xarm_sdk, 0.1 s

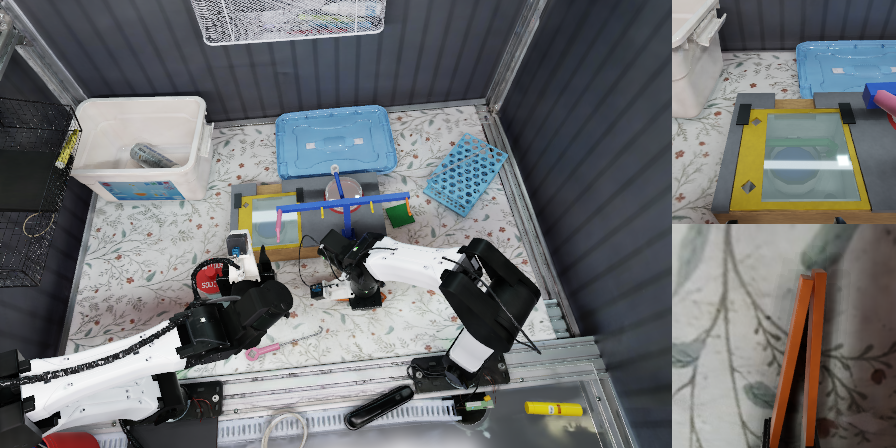R 183 -118 16, 0 -1 -100, 100 -1 0, 26. L 235 100 212, 94 0 -34, -1 -100 -1, 40. Camera -91 -49 923, 46 -3 -89, -10 -99 -2
right.set_servo_cartesian([183.3, -118.5, 15.5, 180.0, 0.6, 89.7])
right.set_gripper_position(238)
left.set_servo_cartesian([234.7, 99.8, 212.4, -178.7, -69.9, -1.6])
left.set_gripper_position(363)

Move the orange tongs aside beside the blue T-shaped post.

right.set_servo_cartesian([181.9, -115.2, 13.3, 180.0, 0.1, 89.7])
right.set_gripper_position(459)
left.set_gripper_position(368)
